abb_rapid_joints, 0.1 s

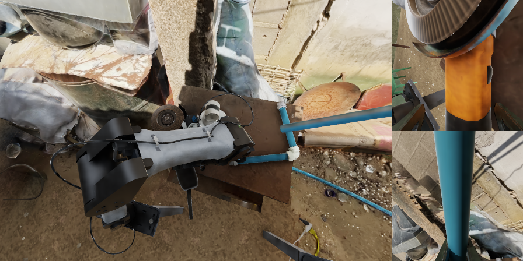R joints -8 47 32 24 -23 51, 322 -289 346, 95 26 16, 29 -63 -72, 20. L joints -50 117 79 -87 -27 -85, 212 173 66, 2 68 -73, 44 -66 -60, 86. Camera 94 23 615, 35 21 -91, 25 -96 -13
T_ROB_R: MoveAbsJ [-8.0,46.6,32.2,24.0,-22.7,50.9], vmax, fine, tool0;
T_ROB_R: g_MoveTo 19.8;
T_ROB_L: MoveAbsJ [-50.4,117.0,79.0,-86.9,-26.9,-84.8], vmax, fine, tool0;
T_ROB_L: g_MoveTo 86.3;

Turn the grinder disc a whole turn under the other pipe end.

T_ROB_R: MoveAbsJ [-6.1,46.2,31.9,22.5,-13.3,49.0], vmax, fine, tool0;
T_ROB_R: g_MoveTo 0.0;
T_ROB_L: MoveAbsJ [-48.5,110.7,79.9,-86.5,-25.1,-82.5], vmax, fine, tool0;
T_ROB_L: g_MoveTo 86.5;
